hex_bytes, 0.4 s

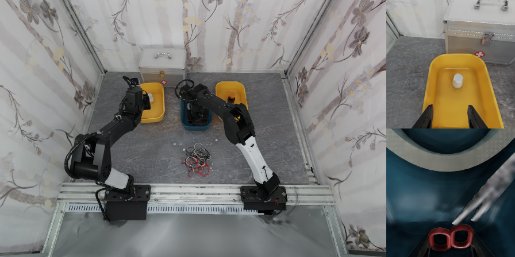R 21 931 543, 4 100 -5, 100 -4 5, 48. L -257 799 617, -9 52 85, 99 0 10, 44. Camera 963, 0 88 48, 100 0 0

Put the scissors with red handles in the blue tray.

7F381086180180E7FBF5B8008008008008008008B1
